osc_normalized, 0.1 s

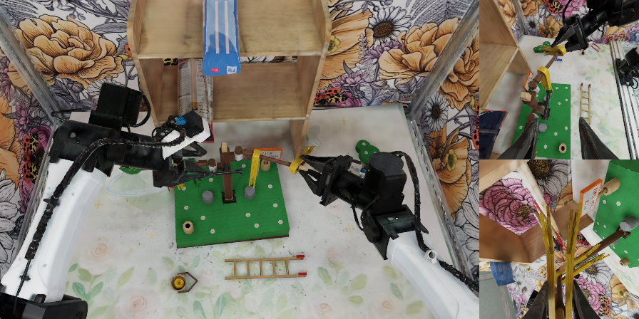R 397 -142 251, 66 70 -26, -52 18 -84, 25. L 354 75 335, 14 -82 -56, -99 -17 0, 45. Camera -8 14 926, 53 -2 -85, -2 -100 1

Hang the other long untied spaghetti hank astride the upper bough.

[0.010, 0.032, 0.001, -0.001, 0.000, 0.010, 0.57, 0.000, 0.000, 0.000, 0.000, 0.000, 0.000, 0.02]
